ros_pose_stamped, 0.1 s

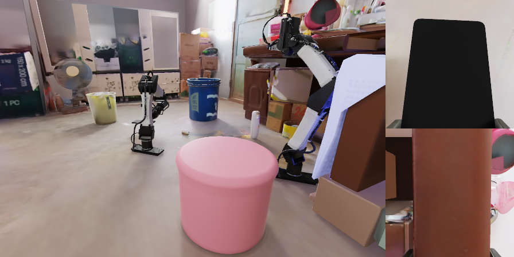R 250 -356 589, 93 -38 -1, 0 0 100, 58. L 289 588 95, -14 69 -71, 98 18 -2, 74. Camera -900 -239 512, 88 34 -32, 36 -93 0
right_pose: {position: {x: 0.2499, y: -0.3557, z: 0.5890}, orientation: {x: 0.589, y: 0.395, z: 0.394, w: 0.584}}
right_gripper: {position: 0.0581}
left_pose: {position: {x: 0.2887, y: 0.5877, z: 0.0953}, orientation: {x: -0.596, y: -0.709, z: -0.236, w: 0.295}}
left_gripper: {position: 0.0737}

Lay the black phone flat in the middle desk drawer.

right_pose: {position: {x: 0.2460, y: -0.3533, z: 0.5880}, orientation: {x: 0.580, y: 0.410, z: 0.393, w: 0.583}}
right_gripper: {position: 0.0820}
left_pose: {position: {x: 0.3067, y: 0.5719, z: 0.1081}, orientation: {x: -0.627, y: -0.690, z: -0.249, w: 0.262}}
left_gripper: {position: 0.0329}
